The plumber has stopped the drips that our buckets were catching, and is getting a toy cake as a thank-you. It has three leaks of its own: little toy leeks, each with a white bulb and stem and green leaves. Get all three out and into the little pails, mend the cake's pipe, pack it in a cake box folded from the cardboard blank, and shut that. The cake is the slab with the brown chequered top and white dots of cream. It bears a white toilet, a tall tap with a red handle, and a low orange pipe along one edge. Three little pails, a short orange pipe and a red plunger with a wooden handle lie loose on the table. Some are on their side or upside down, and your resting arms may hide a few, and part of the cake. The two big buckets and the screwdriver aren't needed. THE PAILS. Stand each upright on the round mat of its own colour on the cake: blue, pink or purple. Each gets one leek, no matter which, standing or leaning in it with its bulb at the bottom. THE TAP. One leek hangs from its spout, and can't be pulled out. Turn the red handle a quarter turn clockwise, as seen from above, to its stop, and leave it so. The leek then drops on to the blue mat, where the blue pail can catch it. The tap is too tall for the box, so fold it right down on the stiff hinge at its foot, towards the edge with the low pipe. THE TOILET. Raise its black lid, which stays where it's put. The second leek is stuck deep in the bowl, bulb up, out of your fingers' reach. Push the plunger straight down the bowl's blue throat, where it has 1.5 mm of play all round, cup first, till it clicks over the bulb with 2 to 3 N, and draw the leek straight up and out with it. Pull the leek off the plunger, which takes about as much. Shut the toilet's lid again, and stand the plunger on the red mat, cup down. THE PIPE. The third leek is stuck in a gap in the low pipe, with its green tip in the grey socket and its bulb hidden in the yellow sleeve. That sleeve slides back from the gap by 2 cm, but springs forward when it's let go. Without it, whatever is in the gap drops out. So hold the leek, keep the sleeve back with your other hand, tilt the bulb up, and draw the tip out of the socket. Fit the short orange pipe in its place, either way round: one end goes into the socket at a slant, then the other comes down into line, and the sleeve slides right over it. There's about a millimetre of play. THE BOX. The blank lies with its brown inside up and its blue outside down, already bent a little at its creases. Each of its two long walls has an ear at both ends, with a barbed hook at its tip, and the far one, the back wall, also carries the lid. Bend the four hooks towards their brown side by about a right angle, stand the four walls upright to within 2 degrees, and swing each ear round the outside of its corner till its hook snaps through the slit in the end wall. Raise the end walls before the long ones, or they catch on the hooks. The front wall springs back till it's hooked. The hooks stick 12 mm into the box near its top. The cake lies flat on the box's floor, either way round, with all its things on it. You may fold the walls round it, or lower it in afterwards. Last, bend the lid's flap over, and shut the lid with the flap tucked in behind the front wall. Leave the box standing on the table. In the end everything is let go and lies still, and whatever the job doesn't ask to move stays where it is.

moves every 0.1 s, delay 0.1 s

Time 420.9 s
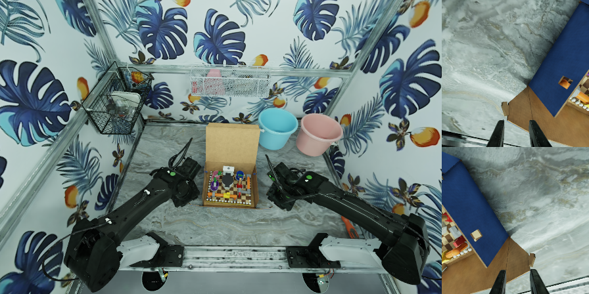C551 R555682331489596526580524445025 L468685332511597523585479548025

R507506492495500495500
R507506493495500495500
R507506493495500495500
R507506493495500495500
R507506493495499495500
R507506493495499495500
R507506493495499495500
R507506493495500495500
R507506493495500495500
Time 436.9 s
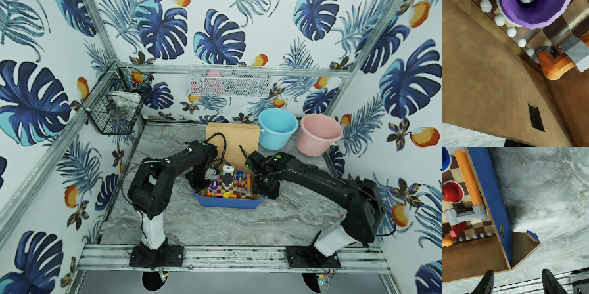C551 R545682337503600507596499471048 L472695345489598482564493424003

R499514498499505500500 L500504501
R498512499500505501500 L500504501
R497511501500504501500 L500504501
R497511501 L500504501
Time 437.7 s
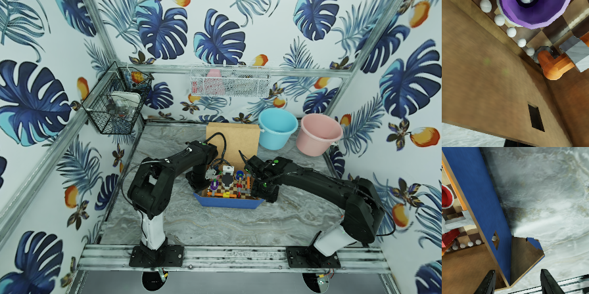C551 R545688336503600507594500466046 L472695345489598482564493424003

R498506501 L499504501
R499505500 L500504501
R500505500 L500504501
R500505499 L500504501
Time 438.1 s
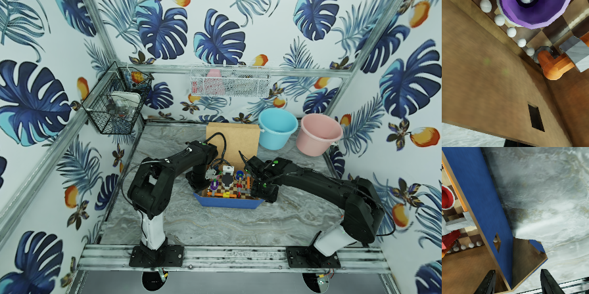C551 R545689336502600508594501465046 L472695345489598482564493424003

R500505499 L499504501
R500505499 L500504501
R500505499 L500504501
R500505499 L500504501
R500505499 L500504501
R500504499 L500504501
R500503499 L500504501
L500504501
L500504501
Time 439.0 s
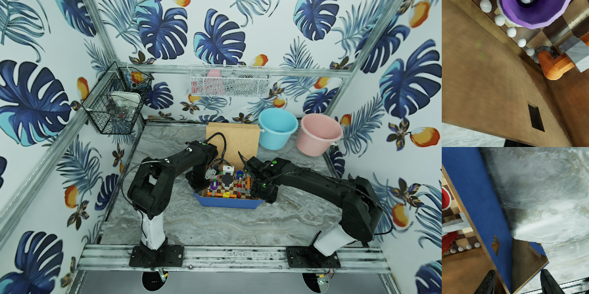C551 R545690336503600507594500465046 L472695345489598482564493424003

L499504501
R499500501500493500493 L500504501
R498500503500486500493 L500504501
R498500504500483500494 L500504501
R498500504500482500500 L500504501
R499500504499483500495 L500504501
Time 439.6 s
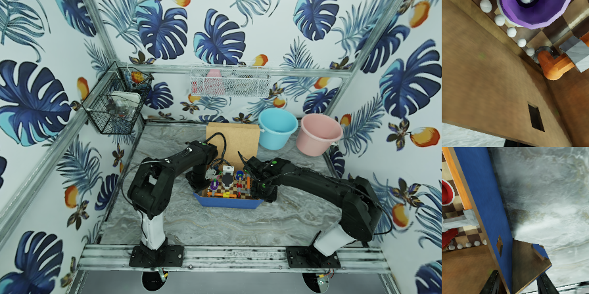C551 R544690337502600508597500476037 L472695345489598482564493424003

R499500503499483500500 L500504501
R498500503499485500495 L500504501
R498499503498487501500 L500504501
R498499503498491501495 L500504501
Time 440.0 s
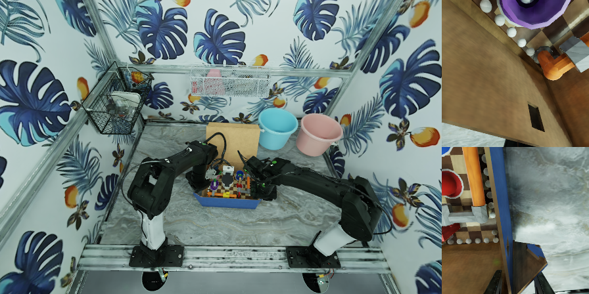C551 R544690337502600508599499489032 L472695345489598482564493424003

R497499503498494501500 L500504501
R496498504499496501494 L500504501
R495498504499497501500 L500504501
R494497505499497501495 L500504501
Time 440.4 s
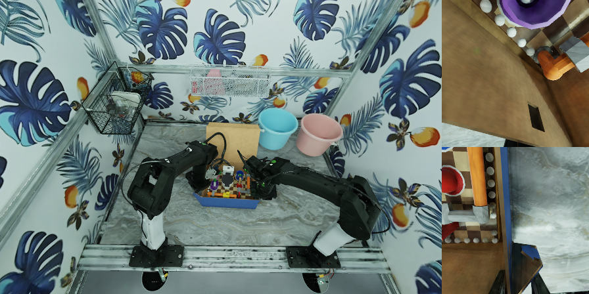C551 R544691338502600507600498493025 L472695345489598482564493424003

R493497505 L500504501
R491496506 L500504501
R490496506500499503500 L500504501
R490496506501499503500 L500504501
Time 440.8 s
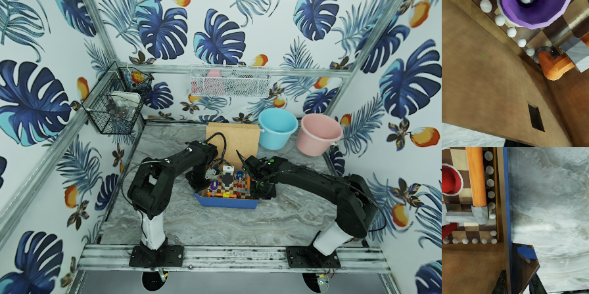C551 R544691338504600505600496493022 L472695345489598482564493424003

R490495506501499503500 L500504501
R490495506501499503500 L500504501
R490495506501499504500 L500504501
R490495506502499504500 L500504501
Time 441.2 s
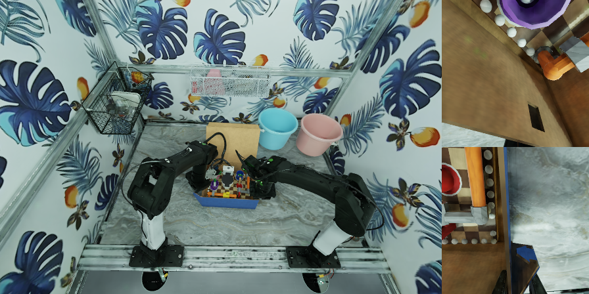C551 R544691338505600505600496494022 L472695345489598482564493424003

R490495506502499504500 L500504501
R490495506502499504500 L500504501
R490495506502499504500 L500504501
R490495506502499504500 L500504501
R490495506502499504500 L500504501
R490495506502499504500 L500504501
R492495505502499504500 L500504501
R494496504502499503500 L500504501
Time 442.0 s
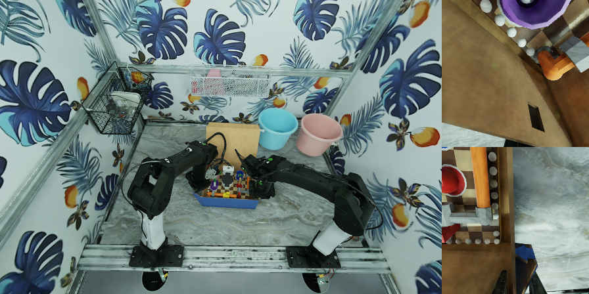C551 R542690339503600505600497494022 L472695345489598482564493424003

R496498503 L500504501
R496498503 L500504501
R497498503 L500504501
R497498503 L500504501
R497498503 L500504501
R497498503 L500504501
R497498503 L500504501
R497498503 L500504501
R497498503 L500504501
R498498502 L500504501
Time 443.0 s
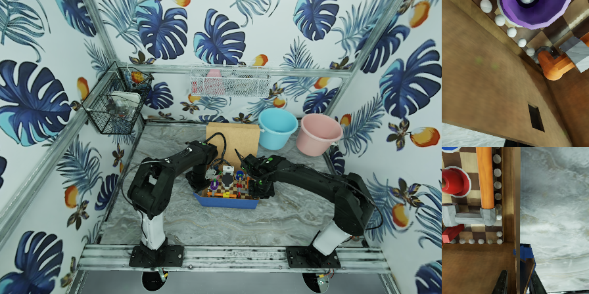C551 R542690339502600505600498494022 L472695345489598482564493424003

R499498502 L500504501
R499498501 L500504501
R499498501 L500504501
R499498501 L500504501
R499498501 L500504501
R499498501 L500504501
R500498502501500500492 L500504501
R501498502501500500492 L500504501
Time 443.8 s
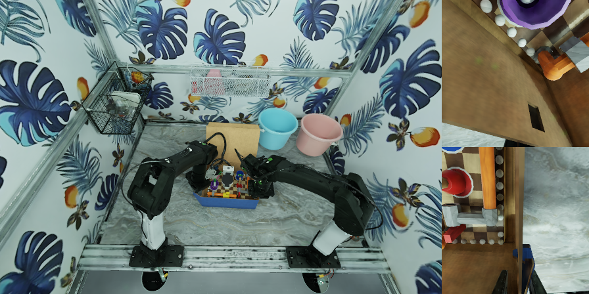C551 R542690339502600506600498494019 L472695345489598482564493424003

R502498502500500500488 L500504501
R502498502500500501489 L500504500
R501498502501500502492 L501504500
R503498502500500501495 L501504500
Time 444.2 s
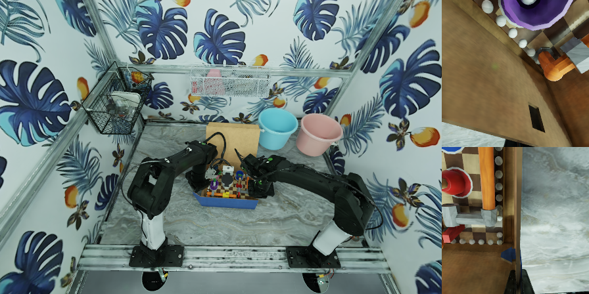C551 R542690339502600506600498495006 L472695346489598482564494424003

R504498502501500500495 L500504500
R504498502501501500495 L500504499
R503498502 L500504499
R503498502 L500504500
R503498502 L500504499
R503499502 L501504499
R503498502 L500504499
R503499501 L500504500
R503498501 L500504499
R503499501 L500504499
R503499501 L500504499
R503499501 L501504499
R503499501 L500504499
R503499501 L500504499
R502499501 L500504499
R503499501 L500504499
R503500501 L500504499
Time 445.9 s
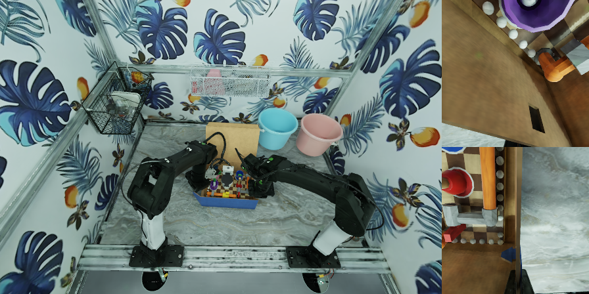C551 R542690339500600506600500495005 L472695346489598482564494424003

R503500501 L500504499
R503500501 L500504499
R503500501 L500504499
R503500501 L500504499
R503500500 L500504498
R503500500 L501504499
R503500500 L500504499
R503500500 L500504499
R503500500 L500504499
R503500500 L500504498
R501500500 L500501499
R500501500 L500499500
L500499501499499500514
L500500500499499500512
L499499499499499500510
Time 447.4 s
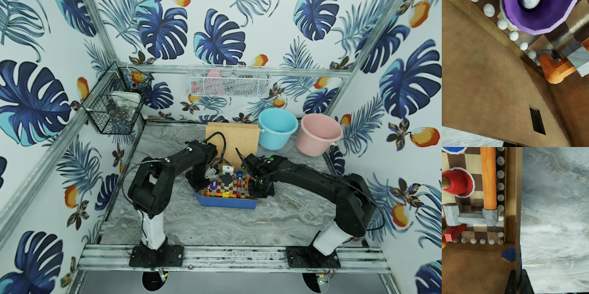C551 R542690339500600506600500495005 L471695347489598482564494424009

L503497496
L504496496
L504496496
L504496496
L504496496
L504496496
L504496496
L504496496
L504496496
L503497496
L502497497
L502488497
L502480497
L502472496500497499500
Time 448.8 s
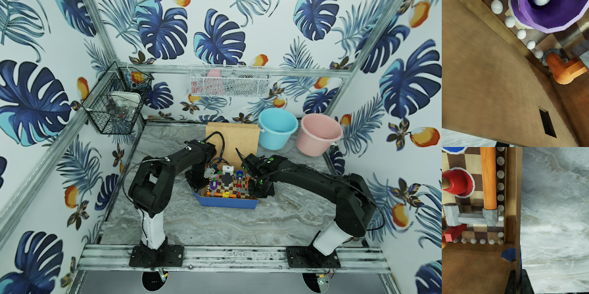C551 R541690339500600506600500495005 L471694348489598482565493424014

L500468494501495500500
L499468489502488500500
L500468487504482500500
R502501501 L501470487506477500535
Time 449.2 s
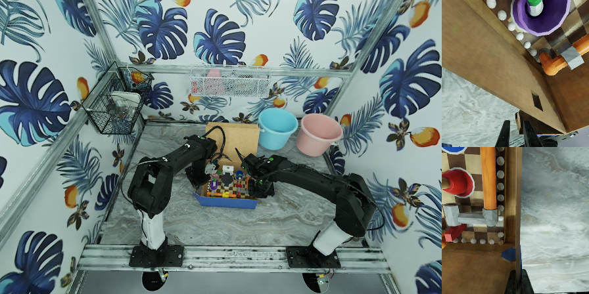C551 R541690339500600506600500495005 L472688347491598483570494429014

R502501500 L502473488507474499535
L502479488507473499519
L502483489507472499500
L501488488507472499500
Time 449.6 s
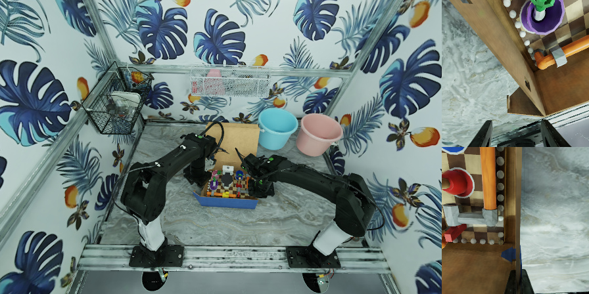C551 R541690339501600506600500495005 L474682345496599489585497447049

L501493488507471500500
L501494490508471499500
L503494492509471499500
L503496494510471498500
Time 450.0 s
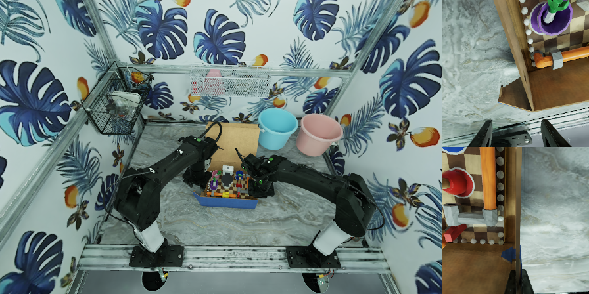C551 R541690339501600506600500495005 L475681342498600492595500468049

L503498495510471498500
L502502495510472499500
L502504497509474499500
L501504499508478499500
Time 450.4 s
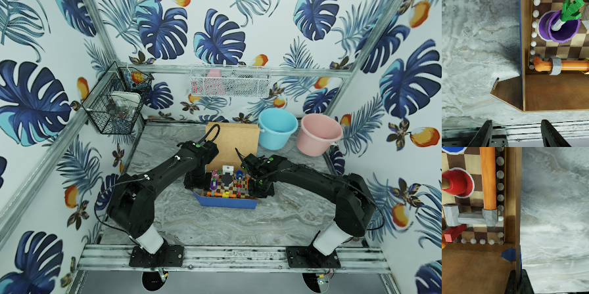C551 R541690339501600506600500495005 L477682339500600498600500495049

L500503501509481499500
L499503501509483500500
L498503501509484500500
L498504502509484500500
